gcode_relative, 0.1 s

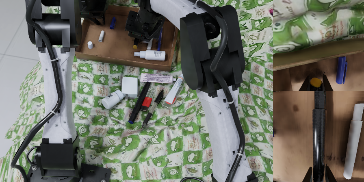R 443 106 53, 19 25 -95, 4 -97 -25, 17. L 499 245 44, 14 -19 -97, 1 -98 20, 17. Camera -118 -2 713, 49 10 -87, 20 -98 0

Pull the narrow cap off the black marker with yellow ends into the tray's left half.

T1 G91 G1 X-0.2 Y0.3 Z0.4 A0.0 B0.0 C0.0 S10.9
T2 G91 G1 X0.3 Y0.0 Z-0.1 A0.0 B0.2 C0.1 S10.6
